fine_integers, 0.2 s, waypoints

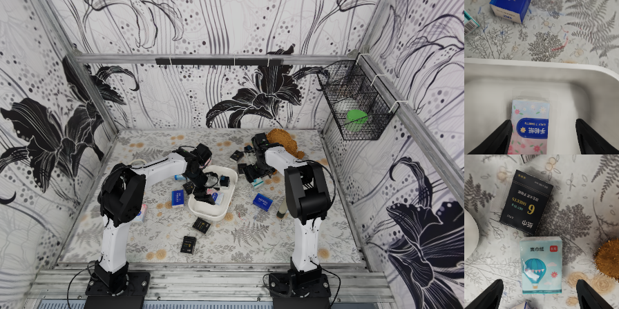R 418 -183 58, 24 13 -96, 47 -88 0, 78. L 312 -7 67, -17 -50 -85, -97 23 5, 68. Camera -142 -84 888, 63 1 -77, 1 -100 0
41791,-18284,5784,-29589,-7392,-4124,7795,31216,-678,6729,16549,-20695,4050,6842

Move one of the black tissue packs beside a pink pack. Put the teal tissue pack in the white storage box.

41816,-18278,5811,-29587,-7392,-4137,7762,28872,945,9239,19311,-19319,3142,6938
